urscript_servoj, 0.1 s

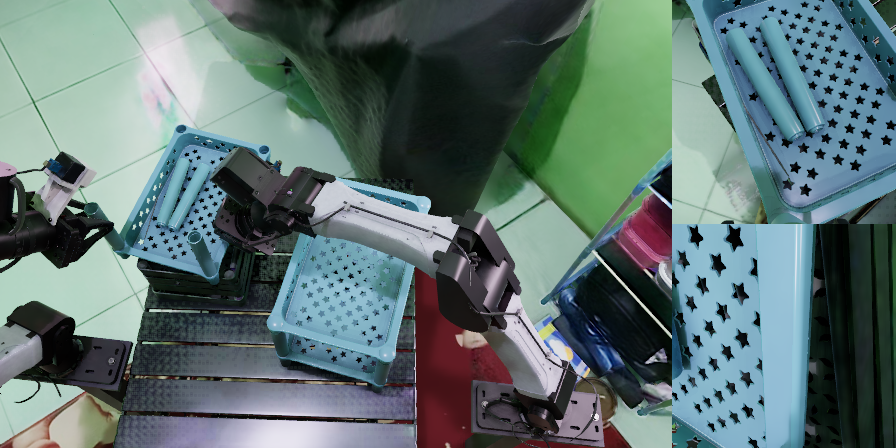R joints 68 128 115 -43 -7 80, 199 135 139, 10 57 -82, -15 -80 -58, 12. L joints -17 31 50 -63 12 11, 159 313 231, 61 -40 -68, -55 -83 0, 42. Camera -216 -87 984, 48 5 -88, 11 -99 0
servoj([1.1808, 2.2270, 2.0133, -0.7528, -0.1217, 1.3904]) # right
rq_move(222) # right
servoj([-0.3053, 0.5430, 0.8796, -1.1055, 0.2050, 0.1847]) # left
rq_move(141) # left

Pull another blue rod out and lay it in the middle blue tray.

rq_move(255) # right
servoj([-0.3057, 0.5410, 0.8874, -1.1088, 0.2078, 0.1871]) # left
rq_move(138) # left
